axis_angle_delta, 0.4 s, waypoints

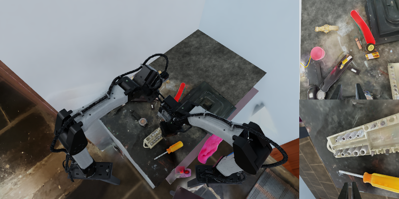R 160 -48 103, -18 38 -91, 34 -84 -42, 5. L 347 3 209, 48 -35 -80, -76 -62 -18, 19. Camera -107 -3 936, 49 3 -87, 3 -100 -2

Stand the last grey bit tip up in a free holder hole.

right position: 4.3 -2.2 4.5; rotation: 0.04 0.65 -0.76 37.0; gripper: 0.0
left rotation: -0.69 -0.72 0.03 0.1; gripper: 2.0
